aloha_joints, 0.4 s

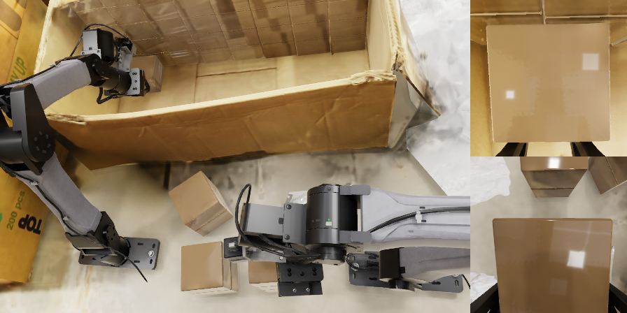R joints 89 56 54 -68 -2 -8, -9 -107 166, -4 33 -94, 99 14 0, 92. L joints 4 111 73 -28 2 2, 438 337 46, 40 0 -92, 1 -100 0, 43. Camera -115 -204 853, 38 27 -88, 10 -96 -25
[0.062, 1.932, 1.267, -0.488, 0.032, 0.041, 0.47, 1.552, 0.978, 0.935, -1.179, -0.040, -0.145, 1.00]

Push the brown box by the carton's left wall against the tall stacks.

[0.062, 1.938, 1.277, -0.480, 0.032, 0.039, 0.46, 1.552, 0.978, 0.934, -1.179, -0.040, -0.145, 1.00]
